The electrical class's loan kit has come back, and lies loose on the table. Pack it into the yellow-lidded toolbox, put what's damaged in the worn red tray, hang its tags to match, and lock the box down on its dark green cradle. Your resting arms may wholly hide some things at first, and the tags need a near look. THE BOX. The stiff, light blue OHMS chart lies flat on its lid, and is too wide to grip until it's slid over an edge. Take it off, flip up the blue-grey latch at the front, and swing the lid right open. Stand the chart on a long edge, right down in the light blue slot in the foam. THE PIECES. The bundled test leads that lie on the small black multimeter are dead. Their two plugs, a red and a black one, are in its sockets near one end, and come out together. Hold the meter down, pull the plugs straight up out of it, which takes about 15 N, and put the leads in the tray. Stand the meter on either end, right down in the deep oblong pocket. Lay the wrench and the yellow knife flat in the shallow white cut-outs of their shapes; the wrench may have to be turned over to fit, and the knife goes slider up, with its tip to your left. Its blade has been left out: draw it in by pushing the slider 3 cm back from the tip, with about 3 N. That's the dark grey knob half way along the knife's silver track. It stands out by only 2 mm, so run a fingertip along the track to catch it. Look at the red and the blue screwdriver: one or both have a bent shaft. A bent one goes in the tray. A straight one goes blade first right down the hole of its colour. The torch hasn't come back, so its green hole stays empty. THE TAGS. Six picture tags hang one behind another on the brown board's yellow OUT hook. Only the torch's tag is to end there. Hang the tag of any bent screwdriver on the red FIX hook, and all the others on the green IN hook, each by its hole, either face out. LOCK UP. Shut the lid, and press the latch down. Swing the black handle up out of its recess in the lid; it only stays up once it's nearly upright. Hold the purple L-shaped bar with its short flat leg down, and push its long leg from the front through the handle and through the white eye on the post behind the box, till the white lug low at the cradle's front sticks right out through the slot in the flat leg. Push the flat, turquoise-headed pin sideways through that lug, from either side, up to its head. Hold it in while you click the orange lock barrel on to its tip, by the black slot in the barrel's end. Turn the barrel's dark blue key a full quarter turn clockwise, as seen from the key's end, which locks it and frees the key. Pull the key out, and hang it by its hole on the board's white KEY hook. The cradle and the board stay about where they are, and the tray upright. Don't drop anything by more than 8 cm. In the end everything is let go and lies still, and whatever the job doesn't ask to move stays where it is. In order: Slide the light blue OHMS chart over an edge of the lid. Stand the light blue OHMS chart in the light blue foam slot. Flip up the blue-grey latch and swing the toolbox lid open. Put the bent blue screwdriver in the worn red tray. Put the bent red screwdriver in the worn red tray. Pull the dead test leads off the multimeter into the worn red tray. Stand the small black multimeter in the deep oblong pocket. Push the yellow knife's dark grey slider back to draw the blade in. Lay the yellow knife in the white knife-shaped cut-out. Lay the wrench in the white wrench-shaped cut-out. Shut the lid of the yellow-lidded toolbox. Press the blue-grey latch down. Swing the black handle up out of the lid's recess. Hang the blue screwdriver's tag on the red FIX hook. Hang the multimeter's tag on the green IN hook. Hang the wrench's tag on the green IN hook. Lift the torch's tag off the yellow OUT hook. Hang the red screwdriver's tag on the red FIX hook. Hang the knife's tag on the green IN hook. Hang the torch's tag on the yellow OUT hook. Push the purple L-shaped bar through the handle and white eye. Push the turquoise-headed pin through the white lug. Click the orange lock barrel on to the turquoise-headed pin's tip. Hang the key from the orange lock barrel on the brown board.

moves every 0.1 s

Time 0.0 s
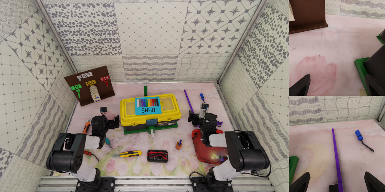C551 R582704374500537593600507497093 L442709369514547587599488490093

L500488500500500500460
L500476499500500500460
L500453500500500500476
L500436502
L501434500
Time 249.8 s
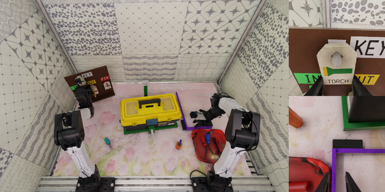C551 R576711353445583494492502600028 L394675412461507592592499539051

L499501500500500500512
hold
hold
hold
L505500490
L509500480
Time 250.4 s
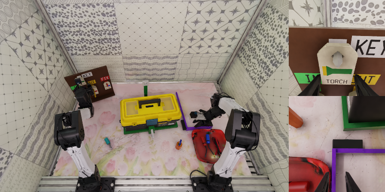C551 R576711353445583494492502600028 L394676412461508592592499539057

L523500475
L535491474
L534480482506500501500
L534487490507499501500
L529500495506498501500
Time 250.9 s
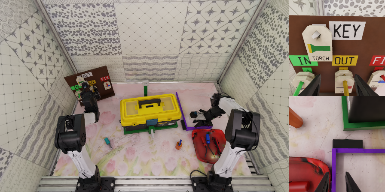C551 R576711353445583494492502600028 L406678406463508592593500537057

L519519498505497502500
L509535502504497502500
L501541502503498502500
L500536501503499502500
L500523500505499503500
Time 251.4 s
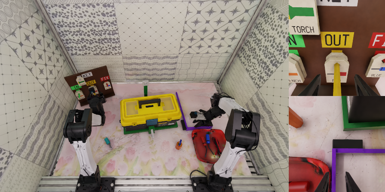C551 R576711353445583494492502600028 L410693408462507592592500538057

L500516501506499503500
L500513501506499503500
L500507501505499503500
L500501501505499503500
L500498501505499503500
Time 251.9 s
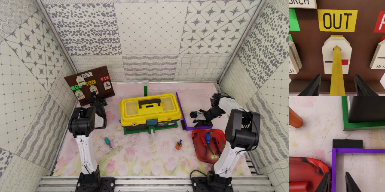C551 R576711353445583494492502600028 L410701409461505592592499539057

L501500501504500503500
L501503501503500503500
L501504501502500503500
L501504501502500503500
L501503500502499503500
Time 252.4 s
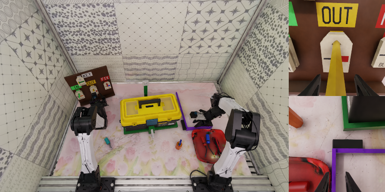C551 R576711353445583494492502600028 L410704410461502592592499539057

L501501499502499502500
hold
L501496499
L501496499
L501497499
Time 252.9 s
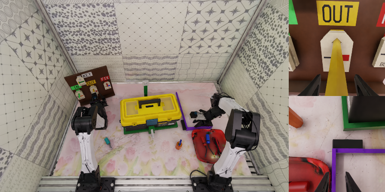C551 R576711353445583494492502600028 L409704410461501592592499539057

L501498499
hold
hold
hold
L501502499
